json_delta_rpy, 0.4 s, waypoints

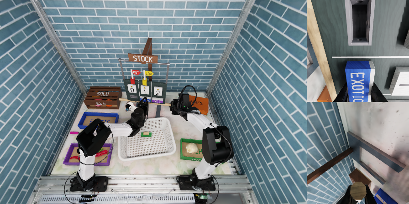R 460 -186 163, 71 33 -63, -69 10 -72, 18. L 463 -3 212, 99 -15 0, 0 0 100, 33. Camera -126 -51 893, 64 -1 -76, -1 -100 1

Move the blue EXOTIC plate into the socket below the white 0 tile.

{"right": {"position": {"x": -0.1, "y": 0.0, "z": 0.0}, "grip": 0.00}, "left": {"position": {"x": -26.0, "y": 2.8, "z": -0.1}, "rotation": {"roll": 0.3, "pitch": -0.4, "yaw": 0.2}, "grip": 0.00}}
